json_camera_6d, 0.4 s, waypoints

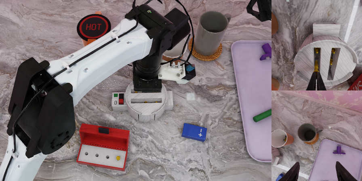R 286 -190 605, -15 -9 98, 95 -30 12, 64. L 26 -13 722, -2 42 91, 1 91 -42, 3. Camera 723, -2 -45 -89
{"right": {"position": [0.286, -0.190, 0.605], "rotation": [-0.286, -0.949, -0.133, 0.946, -0.302, 0.119], "gripper": 0.064}, "left": {"position": [0.026, -0.013, 0.722], "rotation": [1.000, 0.000, 0.021, 0.009, 0.905, -0.424], "gripper": 0.003}}

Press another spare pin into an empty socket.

{"right": {"position": [0.286, -0.191, 0.605], "rotation": [-0.288, -0.948, -0.134, 0.945, -0.304, 0.121], "gripper": 0.064}, "left": {"position": [0.026, -0.005, 0.738], "rotation": [1.000, -0.001, 0.025, 0.011, 0.904, -0.427], "gripper": 0.000}}
